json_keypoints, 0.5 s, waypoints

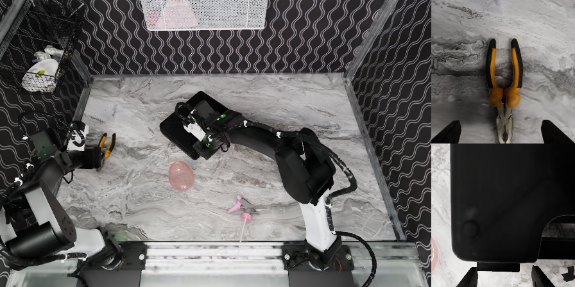R 344 32 62, 24 28 -93, 77 -64 0, 48. L 318 419 79, 63 -5 -78, -6 -100 1, 75. Camera -102 -22 852, 51 2 -86, 0 -100 -2
{"right": {"points": [315.7, -1.5, 173.8, 317.8, 54.4, 62.3, 370.2, 10.6, 62.2]}, "left": {"points": [243.3, 424.5, 172.2, 315.3, 371.4, 79.2, 321.4, 465.8, 78.2]}}

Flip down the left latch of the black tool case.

{"right": {"points": [315.5, 2.1, 169.5, 325.9, 49.1, 57.4, 359.2, 20.5, 57.1]}, "left": {"points": [244.3, 423.7, 172.9, 316.3, 371.2, 79.5, 322.2, 466.4, 79.2]}}
